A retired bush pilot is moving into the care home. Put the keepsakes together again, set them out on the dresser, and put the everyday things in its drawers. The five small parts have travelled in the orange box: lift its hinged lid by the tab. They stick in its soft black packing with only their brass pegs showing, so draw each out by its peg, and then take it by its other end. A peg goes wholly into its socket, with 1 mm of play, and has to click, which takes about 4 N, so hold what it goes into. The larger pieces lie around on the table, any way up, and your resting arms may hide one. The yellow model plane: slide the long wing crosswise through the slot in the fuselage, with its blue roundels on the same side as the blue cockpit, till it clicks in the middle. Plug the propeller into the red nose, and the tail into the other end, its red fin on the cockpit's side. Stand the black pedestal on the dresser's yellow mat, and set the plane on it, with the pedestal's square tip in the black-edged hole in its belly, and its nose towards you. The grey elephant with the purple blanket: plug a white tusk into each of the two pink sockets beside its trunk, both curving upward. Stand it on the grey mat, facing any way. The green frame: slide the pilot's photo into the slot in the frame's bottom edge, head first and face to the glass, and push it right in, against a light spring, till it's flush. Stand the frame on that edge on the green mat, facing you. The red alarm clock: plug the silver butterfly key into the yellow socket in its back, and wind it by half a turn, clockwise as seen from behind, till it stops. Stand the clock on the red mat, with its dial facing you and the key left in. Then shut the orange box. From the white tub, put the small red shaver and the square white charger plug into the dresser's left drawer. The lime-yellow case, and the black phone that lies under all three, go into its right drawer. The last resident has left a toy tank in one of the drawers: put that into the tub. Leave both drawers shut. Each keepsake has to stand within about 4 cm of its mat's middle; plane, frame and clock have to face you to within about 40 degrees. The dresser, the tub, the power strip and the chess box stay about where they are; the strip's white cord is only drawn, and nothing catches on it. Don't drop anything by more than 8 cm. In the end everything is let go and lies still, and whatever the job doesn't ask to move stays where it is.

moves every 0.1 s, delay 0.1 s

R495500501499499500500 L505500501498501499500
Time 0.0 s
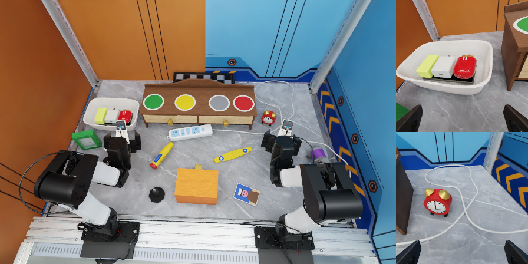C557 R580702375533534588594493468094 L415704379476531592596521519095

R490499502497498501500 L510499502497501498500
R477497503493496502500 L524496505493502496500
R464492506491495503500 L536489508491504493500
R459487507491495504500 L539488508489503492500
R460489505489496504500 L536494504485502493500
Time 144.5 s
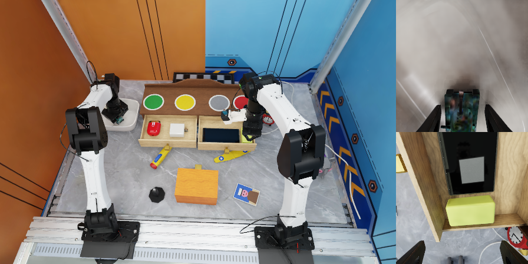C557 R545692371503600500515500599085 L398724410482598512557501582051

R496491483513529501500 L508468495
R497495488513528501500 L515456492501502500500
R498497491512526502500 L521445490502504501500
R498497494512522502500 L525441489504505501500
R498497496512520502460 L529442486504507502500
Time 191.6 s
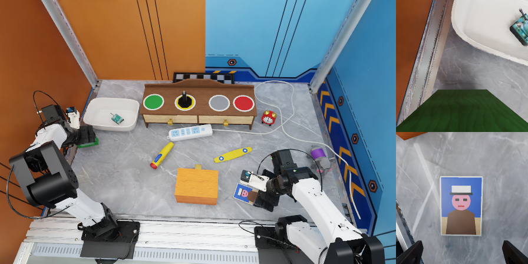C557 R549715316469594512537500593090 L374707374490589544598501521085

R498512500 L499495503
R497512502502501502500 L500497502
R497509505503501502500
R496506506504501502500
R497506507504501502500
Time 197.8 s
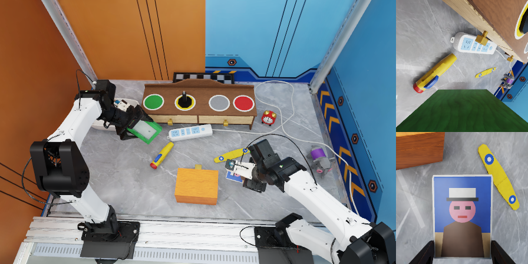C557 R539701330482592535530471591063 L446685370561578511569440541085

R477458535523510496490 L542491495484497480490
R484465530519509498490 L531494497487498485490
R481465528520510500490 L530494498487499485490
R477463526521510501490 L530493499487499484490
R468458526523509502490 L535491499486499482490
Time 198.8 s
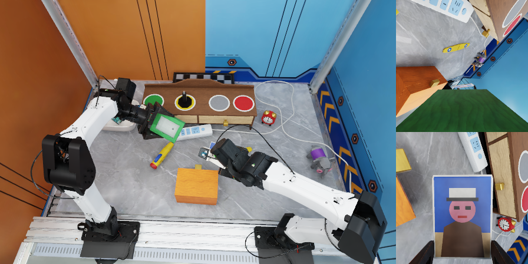C557 R521686341492578563531442575063 L468677367582558498549433557085

R483470517515508506490 L518496500491501489490
R485472517512507505490 L513499501492501491490
R486475516511506505490 L509501501492501493490
R487477515509505505490 L508503501493501494490
R488479513509505505490 L507503501494501494490
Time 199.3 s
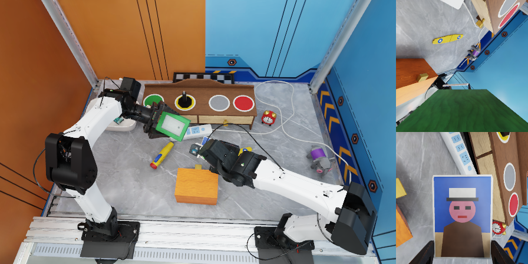C557 R514683344493572569534436569063 L474674366586550494543433560085

R488478513508504505490 L507503501494501494490
R487478513508504505490 L506503500494501495490
R488479513508504504490 L506504500494501495490
R490480512508504504490 L505505500494501496490
R492481510508504504490 L504506500495502496490
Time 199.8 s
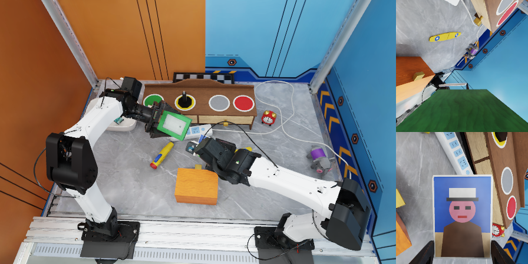C557 R511682346494571570534435568063 L475673366588548494541433561085

R494481510508504504490 L503506500495502496490
R495480510508504505490 L503506500495502497490
R495480510507504505490 L503506500495502497490
R495481510507504505490 L503505499495502497490
R495481509507503504490 L503506499495501497490
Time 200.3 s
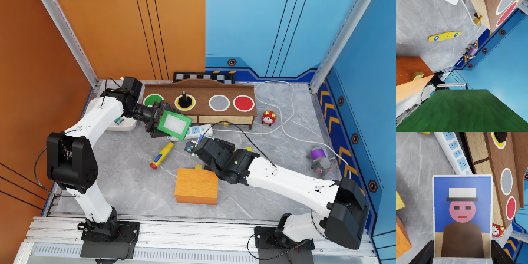C557 R510682346494570571534435568063 L475673367588547493541433562085

R495481509507503504490 L502506498495501497490
R495481509507503504490 L502506499495502497490
R495481509507503504490 L502506499495502497490
R495481509507503504490 L502506498495502497490
R495481509507503504490 L503506499495502497490
R496484508506503504490 L503506499495502497490
R498490506504502503490 L503506499495502497490
R500496503502502501490 L502506499495501497490
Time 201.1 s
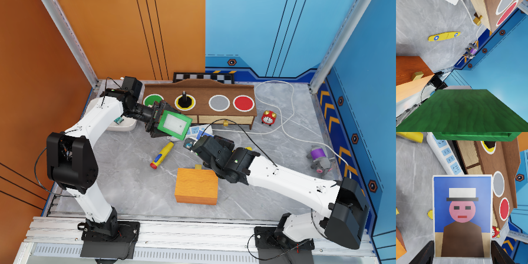C557 R509678348493567574537433564063 L475673367588547493541433562085

R500498501 L502506499495501497490
R500498501 L502506499496501497490
L502505498497501497490
L502505498497501498490
L501505498497501498490
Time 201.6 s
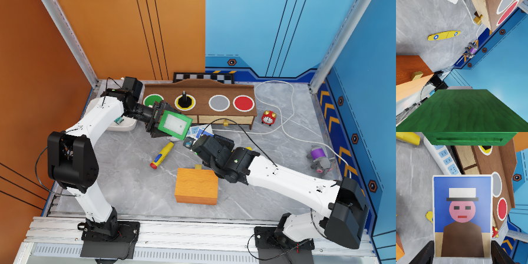C557 R509677348494566575539432563063 L476673367588547493541433562085

L501505498496501498490
L501505498496501498490
L501506498496501498490
L501505498496501498490
L501505498496501498490
L501505498496501498490
L501505498496501498490
L501505498496501498490
L501505499497501498490
L500503499
hold
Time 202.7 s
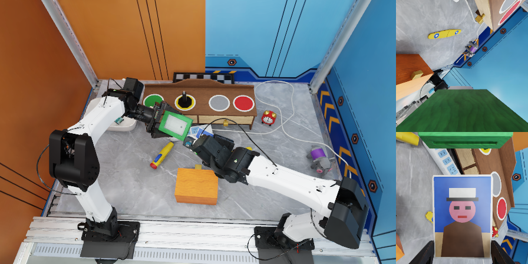C557 R509677348494566575539432562063 L476674367589545491540434564085

hold
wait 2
R494500504501499502490
R483500512502497505490
R477499517502496506490
R479498514502496506490
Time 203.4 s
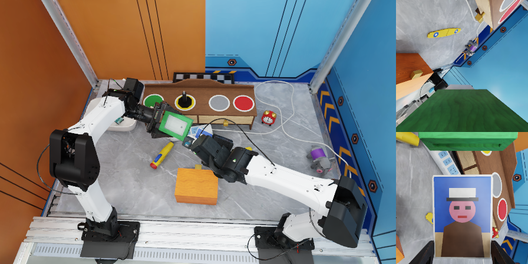C557 R507678349493566575538432563063 L476674366589544490540434563085

R486495509502497505490
R493494505501498505490
R495495504501498504490
R496496504501498503490
R496496504501499503490
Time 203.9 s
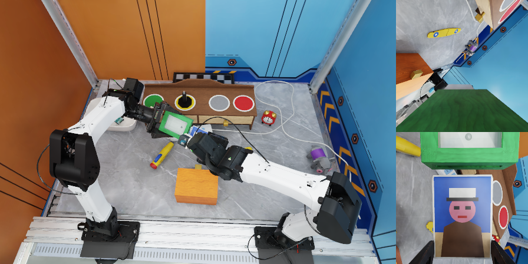C557 R504678351490565576539432563063 L476674366589544490540434563085

R497497503
R497497503
R497497503
R497497503
R497497503
R497497503
R498497503
R499498502
hold
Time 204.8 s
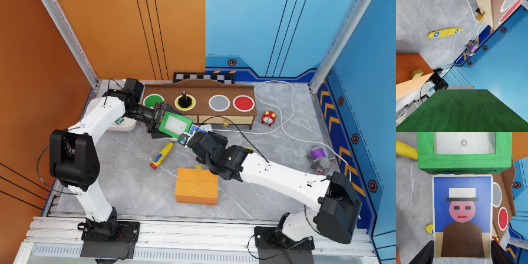C557 R503677352489564576540433562063 L476674366589544490540434564085

hold
hold
hold
hold
R500499501499500500490
R499499501
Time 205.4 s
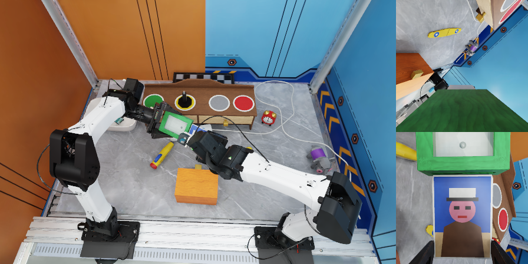C557 R503677352488564576540433562063 L476674366589544490540434564085

R498498502498500499490
R496500502
R495502502
R493502503
R492501504
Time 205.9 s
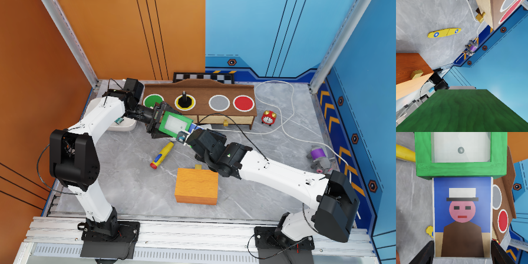C557 R502676353488565575540434563063 L476674366589544490540434564085

R493500503
R493500503
R493500503 L500501500
R494500503 L500501499
R493499502500500500490 L501501499
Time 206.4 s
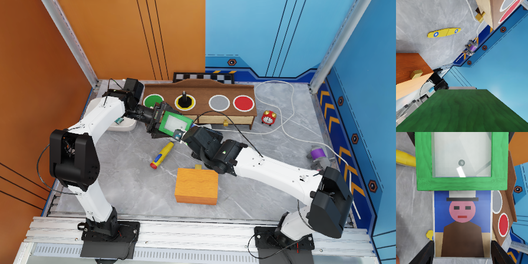C557 R499676355487565575540434564063 L476674366589544490540434564085

R493498502501500501490 L501500498
R493498501
R491496502502500502490 L502499498499500500490
R489494503502500504490 L503498498
R489493503502500504490 L503498497
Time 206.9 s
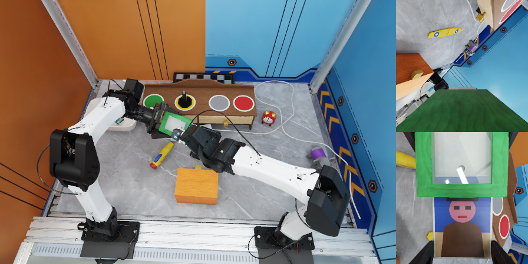C557 R498676355487565574540435564063 L476674366589544490540434564085

R488492503502500505490 L503498497499501500490
R487491503503500505490 L504498496
R487491504503500505490 L504498496
R486490504503500506490 L504498496500502499490
R484488505503500507490 L505498495
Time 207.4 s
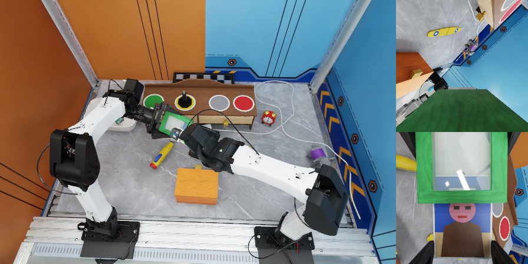C557 R496676356486565574540435565063 L476674366589544490539434564085

R484488504503500507490 L505498495
R482487505504500508490 L505498495
R481487505504500508490 L505498495
R481487505504500508490 L505498495499502499490
R479486506504500508490 L505498495
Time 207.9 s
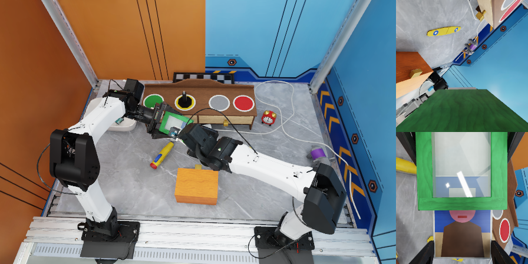C557 R495676357486565574540435565063 L477674366590543489539434564085

R478486506504500508490 L505498495
R478486506504500508490 L505498495
R478486506503500508490 L505498495
R478487507503500508490 L505498495
R478487506503500508490 L505498495
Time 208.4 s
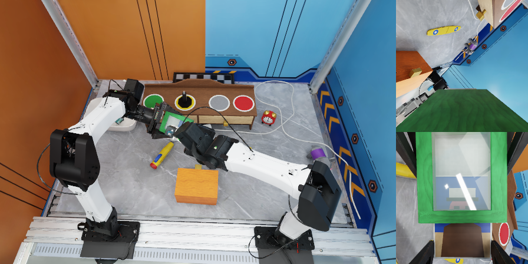C557 R493675358485565575540435564063 L477674366590543489539435565085

R478487506503500508490 L505498495
R478486506503500508490 L505498495
R478487506503500508490 L505499495
R478487506503500509490 L504498496
R478487507503500509490 L502498497
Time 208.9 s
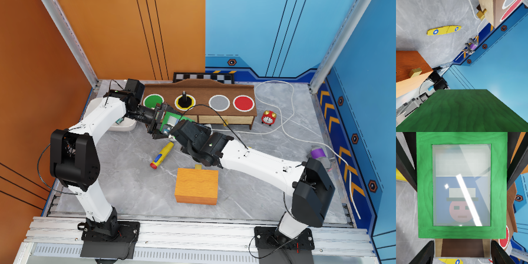C557 R490675359486565574539435565063 L477674365590543489540435565085

R478487506503500509490 L502498497
R478487506503501509490 L502498497
R478487506504500509490 L502498496
R478487506504500509490 L502498496
R478487506504500509490 L502498496
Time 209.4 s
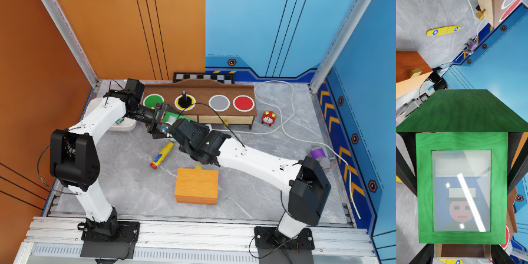C557 R489675360487566574539435565063 L477674366590543489539434564085

R478487506504499509490 L502498496
R478487505505499510490 L503498495
R479487505505499510490 L503498495
R479487505505499510490 L503498495
R479487505505499510490 L503498495
R479488505505499510490 L503498495
R479487505505499510490 L503498495
R479487505505499510490 L503498495
R480488505505499509490 L502499496
R481489505504499509490 L501499497
R485492503503499507490 L500499498499501500490
R490494502502500504490 L499500500
R494497501501500502524
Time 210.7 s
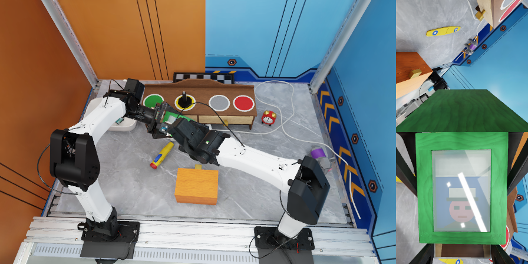C557 R488675360487566574540435565063 L477674366590543489539434564085

R498499500501500501524 L499499500500500500490
R499499500501500500522
R500500499 L498498502
R508503497 L498498502
R514505495500501500500 L498498502
